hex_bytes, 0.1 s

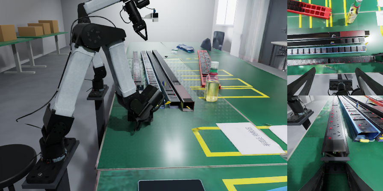R -17 393 832, -6 46 88, 100 3 5, 50. L 11 93 1182, 46 89 1, -1 1 -100, 95. Camera 407, 0 34 94, 100 0 0

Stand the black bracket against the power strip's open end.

8037FC7FE800800800E36800800800800800800000
